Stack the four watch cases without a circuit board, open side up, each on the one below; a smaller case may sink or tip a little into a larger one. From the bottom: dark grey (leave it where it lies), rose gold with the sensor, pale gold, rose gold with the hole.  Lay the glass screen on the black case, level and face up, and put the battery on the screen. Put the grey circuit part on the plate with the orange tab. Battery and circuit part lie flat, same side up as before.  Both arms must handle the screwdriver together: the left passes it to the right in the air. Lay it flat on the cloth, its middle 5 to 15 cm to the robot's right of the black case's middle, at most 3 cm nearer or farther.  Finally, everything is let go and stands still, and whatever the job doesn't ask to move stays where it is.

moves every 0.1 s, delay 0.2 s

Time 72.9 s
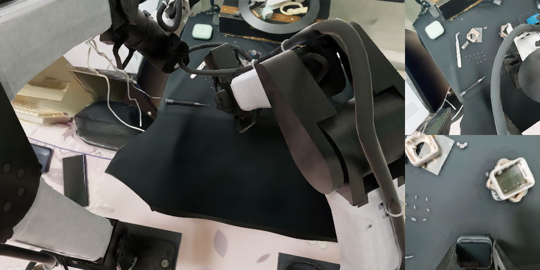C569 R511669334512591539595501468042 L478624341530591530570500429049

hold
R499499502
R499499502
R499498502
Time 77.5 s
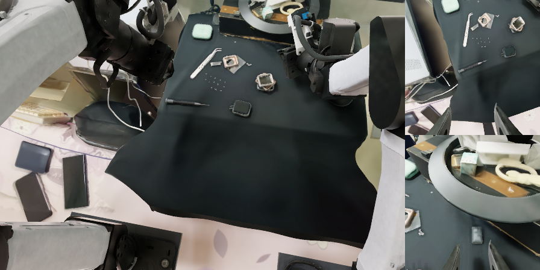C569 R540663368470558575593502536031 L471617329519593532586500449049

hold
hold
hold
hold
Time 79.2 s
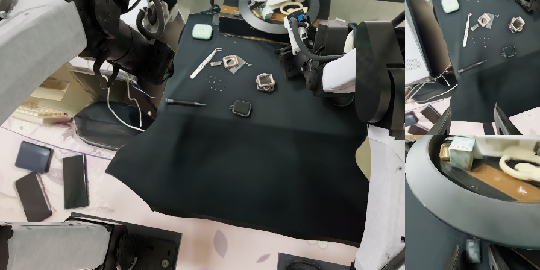C569 R540671374468557576593503537031 L471617329519593531586499449049

R497501500
R497500500
R497501500
R497500500
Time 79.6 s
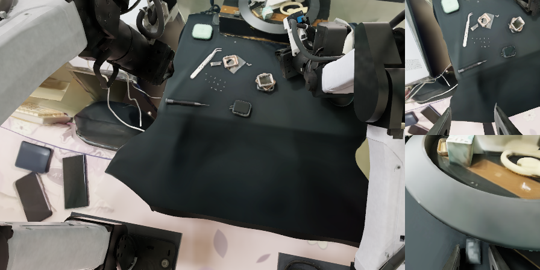C569 R540671374468557576593503537031 L471617329519593531586499449049

R498500500
hold
hold
hold
hold
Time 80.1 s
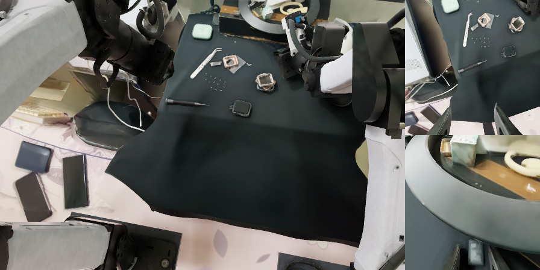C569 R539671374469558575593503537031 L471617329519593531586499449049

R500504498499500500495
R499508496498500500495
R500508496498500500495
R500508496498500500495
R500508496498500500495
R500508496498500500495
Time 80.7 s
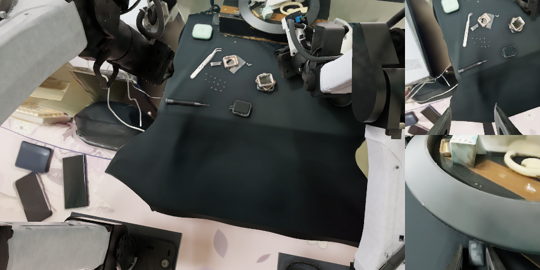C569 R539671374468558575593503537023 L471617329519593531586499449049

R500508496498500500495
R501508496498500500495
R501508496498500500495
R501507496498500500495
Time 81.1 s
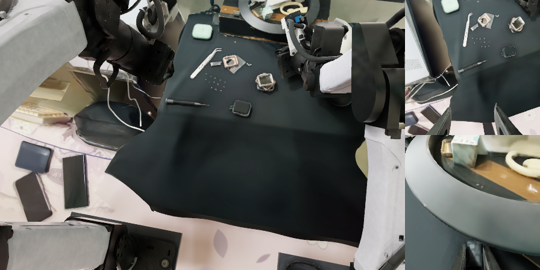C569 R538671374468557575593503537017 L471617329519593531586499449049

R501507496498500500495
R500507496498500500495
R501485504503500499508
R501463513507500499500
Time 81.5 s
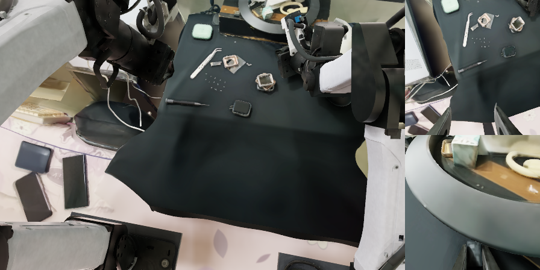C569 R538671374468557575593503537016 L471617329519593531586499449049

R502460498507500499500
R502457483507500499500
R502454472507500499500
R501454484508499500500
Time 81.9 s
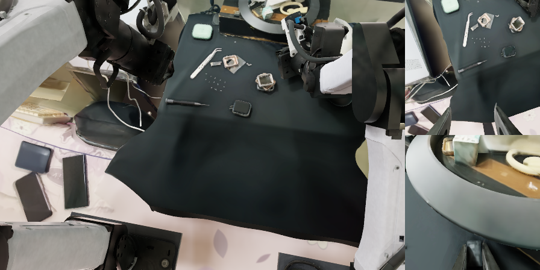C569 R538671369469559575593503536016 L471617329519593531586499449049

R493441489508500500500
R483429488507500499500
R476433484507500499500
R469444484508500500500
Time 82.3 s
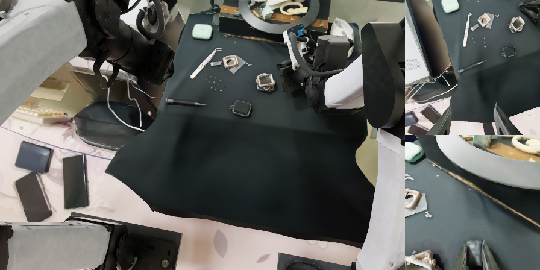C569 R536663358470561573593503536016 L471617329519593531586499449049

R473462481506501501500
R475474477503502501500
R475472478504503501500
R475468482506503501500
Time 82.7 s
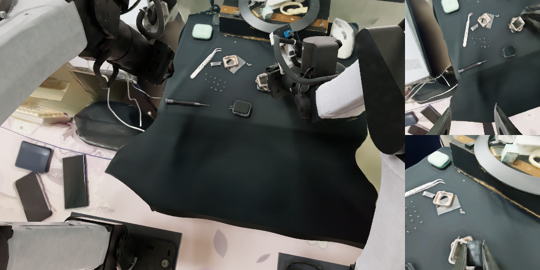C569 R527660349469563571593503537016 L471617329519593531586499449049

R474471483506503502500
R476476483506503502500
R478480484505503502500
R486477492506503502500
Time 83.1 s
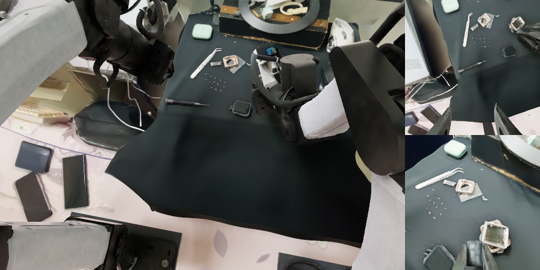C569 R518661340470564570593503537016 L471617329519593531586499449049

R490478498506503502500
R491480501507503503500
R491483500507502503500
R490488498505501503500
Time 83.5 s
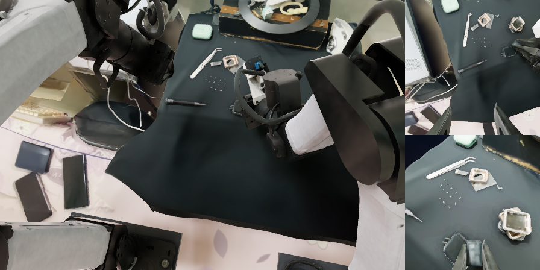C569 R514662335471565570593502536016 L471617329519593531586499449049

R493493496503501502500
R494495496
R495494496502501501500
R495494497503501502500
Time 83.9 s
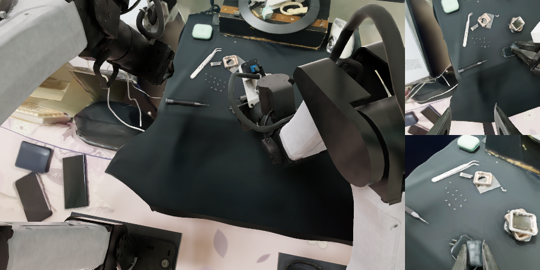C569 R511663333471564571594503535016 L471617329519593531586499449049

R494494498503501502500
R495494498503501502500
R496491499503500502500
R498488501503500502500
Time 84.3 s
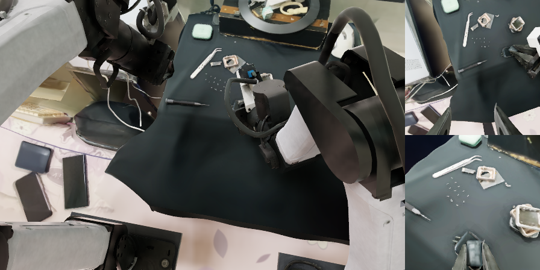C569 R510665332472564571594503535016 L471617329519593531586499449049

R498487502503500502500
R498487502503500502500
R498487502503500502500
R498486503504500502500
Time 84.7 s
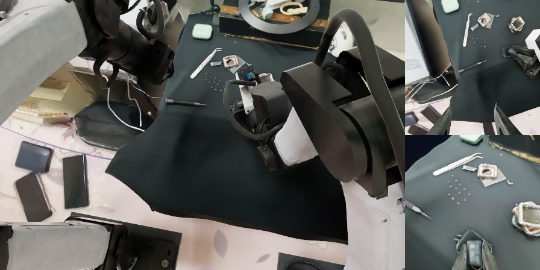C569 R510665332472564571594503534016 L471617329519593531586499449049

R497486505504500501500
R497487505503500501500
R497489504
R499493503
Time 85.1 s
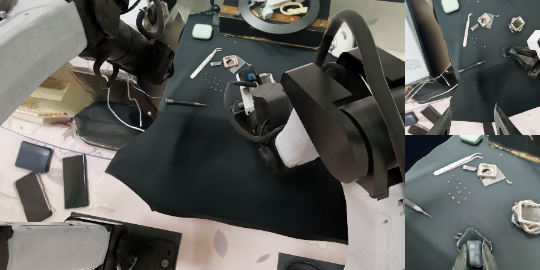C569 R510664332471563572594503534016 L471617329519593531586499449049

R500498501
hold
hold
hold
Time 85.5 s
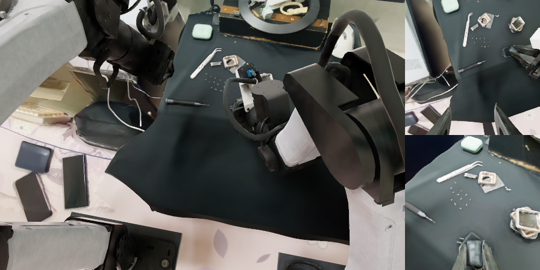C569 R510662332471562573594503534016 L471617329519593531586499449049

hold
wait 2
R501503503504500501500
R502507504506500502500
R503512501504500501500
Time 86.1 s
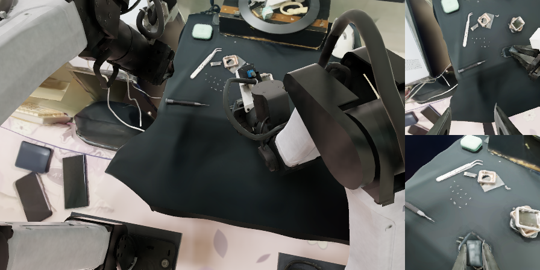C569 R509661333471560574594503534016 L471617329519593531586499449049

R505527491497500499500
R505526490496500498500
R505525491496500498500
R504522491496500499500
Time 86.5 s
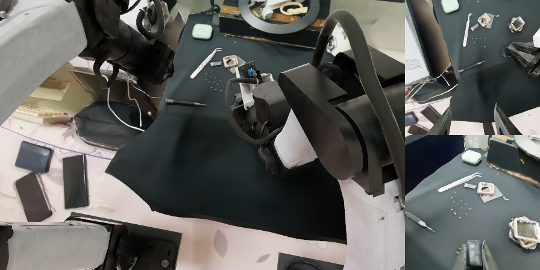C569 R509661335470554578594503535016 L471617329519593531586499449049

R504521492497500499500
R504521492497500499500
R505521491496500499500
R504519492496500498500
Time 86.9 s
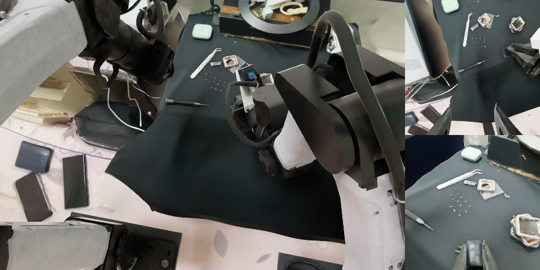C569 R509663334470554578594503534016 L471617329519593531586499449049

R504516493497500499500
R504516493497500499500
R504516493497500499500
R504516493497500499500
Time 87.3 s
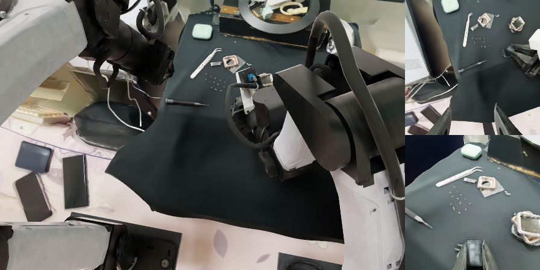C569 R509664334470555578594503534016 L471617329519593531586499449049

R503513494497500499500
R502507496
R502503498
R501502499
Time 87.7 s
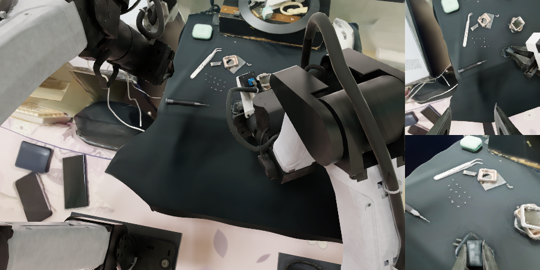C569 R510667333470557576594503534016 L471617329519593531586499449049

hold
hold
hold
hold
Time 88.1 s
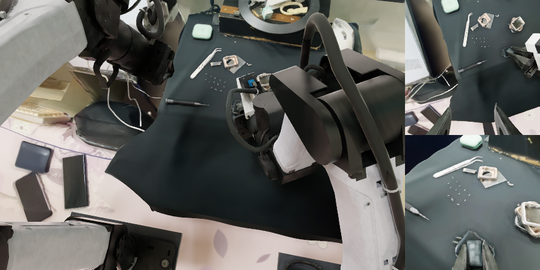C569 R510668332470558576594503534016 L471617329519593531586499449049

R501499501500500500517
R501499501500500500517
R501499500500500500509
R500500500
hold
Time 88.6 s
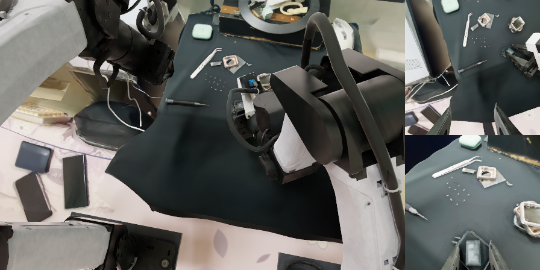C569 R510668332471558576594503534033 L471617329519593531586499449049

hold
R498486506504500501500
R496472512507500502500
R495465515509500503500
R494459516508500503500 L507505506501503500500
R495459513506500502500 L513510512501507500500
R508463502501501500500 L520517520501511500505
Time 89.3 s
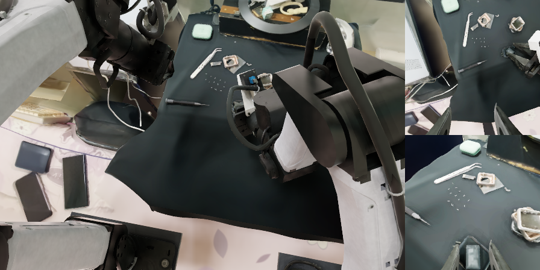C569 R510663334470554579594503534033 L471617329519593531586499449049

R520466492498503500500 L526518525502515500500
R527469488496504500500 L530513528504517499500
R528470486495504500500 L532511529504518498500
R527470485495503499500 L533511531505518498500
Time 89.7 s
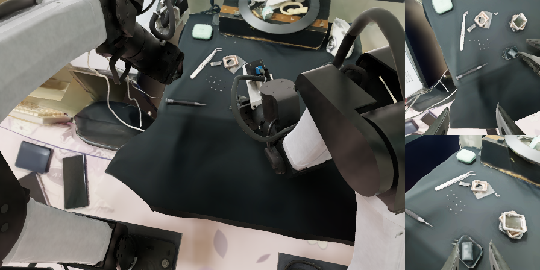C569 R517655331475561575596504529033 L476627336522594527580499440053

R526469486496503499500 L534513531505518498500
R526469486497503499500 L535514530504519498500
R526471484496503499500 L535514530504520498500
R526472484496502499500 L535514530505519498500
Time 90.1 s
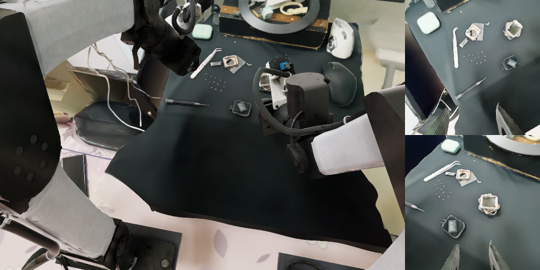C569 R526649325480568571597504523033 L484633344527593524571498430053

R526472485496502499500 L536514530505519498500
R527473484496502499500 L536515530505520498500
R526473485496502499500 L536515529504520498500
R527472486496501499500 L535518527504520498500
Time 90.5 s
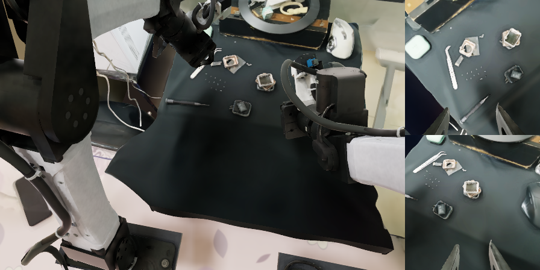C569 R537644317486576563599505516033 L492640354531593521558499419053

R527470488497501499500 L534520525503520498500
R526466495499501498500 L532521522503520498500
R515469505504499498500 L527524516503519498500
R505475511506498499500 L523523510503517498500
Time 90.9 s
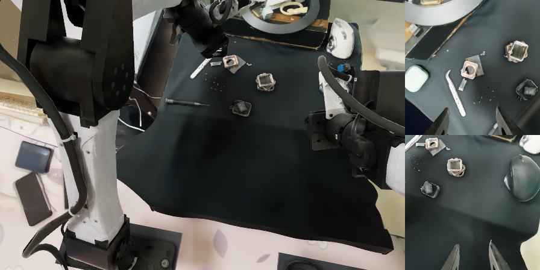C569 R548640308490584553599506510033 L500648363536592517544500410053

R500482511505497500500 L519521506502516498500
R499484510505498500500 L518517505502514498500
R499484511505498500500 L516513504502512498500
R499484510505498500500 L515511503502510498500
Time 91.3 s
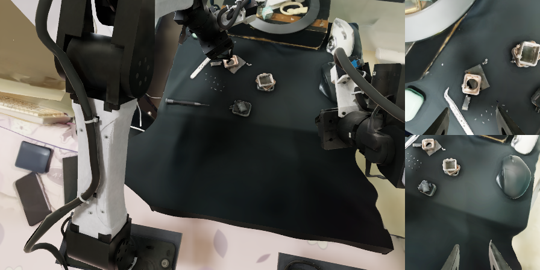C569 R550638308491584553599505510033 L503656366538591513532500405053

R499486509504498500500 L514509502502509499500
R499491505503499500500 L513508501501508499500
R500496502 L513508501501507499500
L512508500501507498500
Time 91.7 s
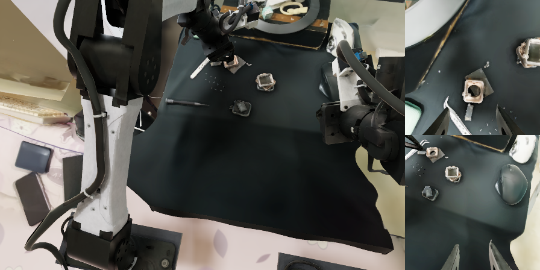C569 R549634310490582557599504512033 L504660367539591511526501403053

L512509500501507498500
L512506500501506498500
L511503501502505498500
L511500501502504498500
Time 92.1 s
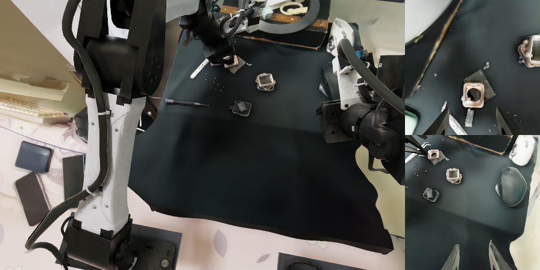C569 R549634311489582557599504512033 L505663367540591510523501403053

L511499501502504498500
L511499501501504499500
L511499501502503499500
L509500500501503499500
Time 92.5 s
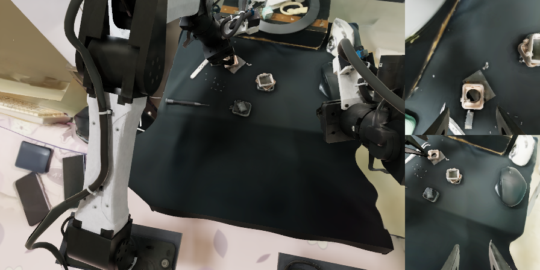C569 R549634311490581557599504512033 L506663367540591510521501402053

L505501499
L502501500
hold
hold
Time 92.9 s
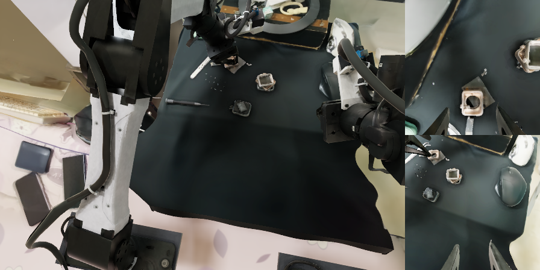C569 R549634311490581557599504512033 L508663367541591509519502402053

hold
L499506501
L499511501
L499515501500499500500
L498513502
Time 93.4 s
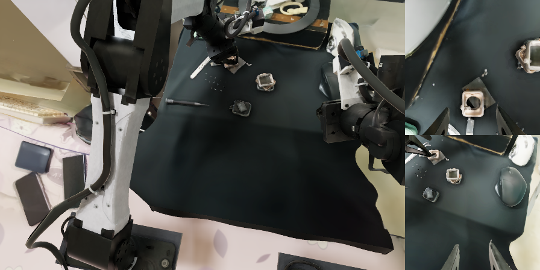C569 R549634311490581557599504512033 L508664367541591509518501402053

L498508501
L498507500
L498508500
L498509500
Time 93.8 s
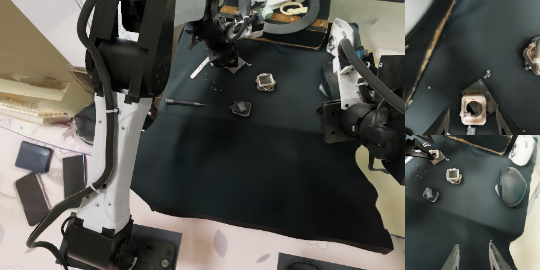C569 R549634311490581557599504512033 L508667368541590510518502402053

L498510499
L498510500
L498506500
L498504500
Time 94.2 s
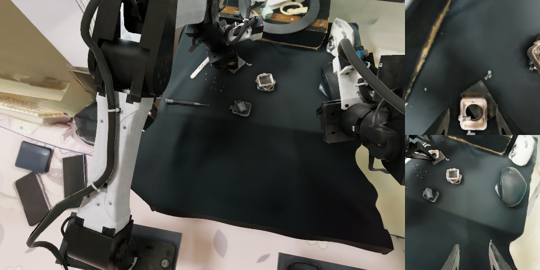C569 R549634311490581557599504512033 L508669368541591510518502402053

L498502501
L498502501
L498502501
L498501501
L498501501
hold
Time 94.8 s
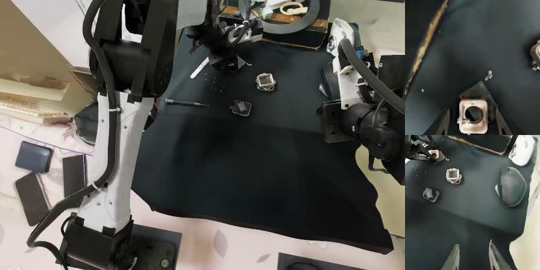C569 R549634311490581557599504512033 L508670368541591510518502402053

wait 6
L499501498
L499501498
L499501498
L499501498
L499501498
L499501498
L499501498
hold
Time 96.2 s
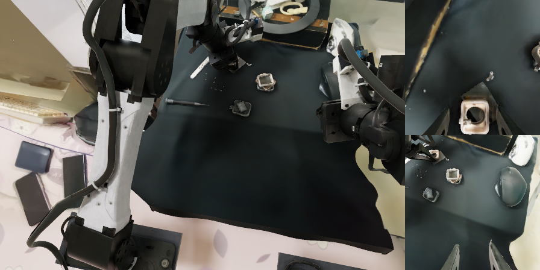C569 R549634311490581557599504512033 L508670368541590510519502402053

hold
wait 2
L500499500500500501495
L500499500500500501495
L500499501500499501492
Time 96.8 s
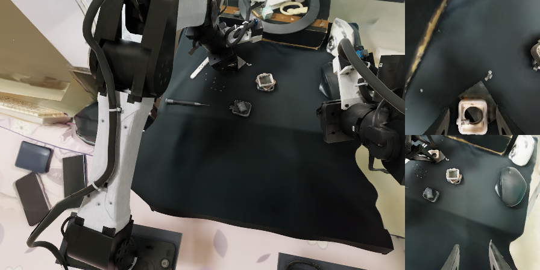C569 R549634311490581557599504512033 L508671367541591509519502402051

L499499501500499500492
L499499501500500500492
L500499501500500500492
L501499501500500500492
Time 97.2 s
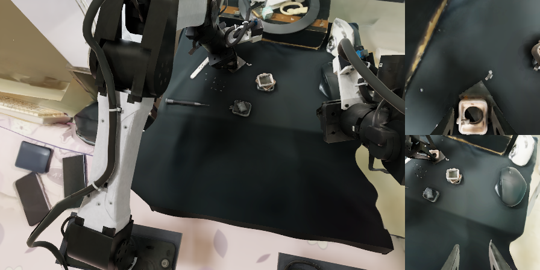C569 R549634311490581557599504512033 L508671367541591510519502402040

L500499501500500500492
L500499501500500500492
L500499501500500500495
L501499501500500500495
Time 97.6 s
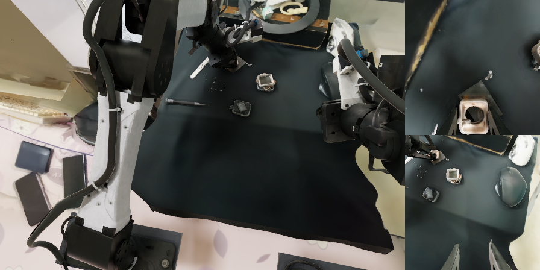C569 R549634311490581557599504512033 L508671367541591509519502402035

L503478508504500499506
L505457515508500498500
L505442515509500497500
L505426515510500497500
